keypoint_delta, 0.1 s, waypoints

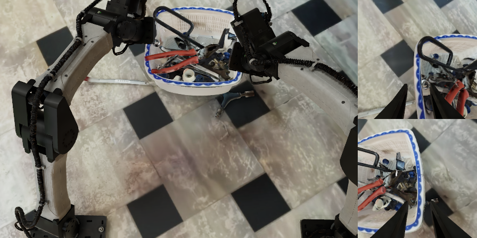R 124 753 441, -11 88 46, 96 21 -17, 42. L -139 751 544, 21 84 51, 98 -15 -16, 42. Camera 884, -6 94 35, 100 6 0

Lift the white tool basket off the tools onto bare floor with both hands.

R501503501508500501499497502 L501507500494502499503500497
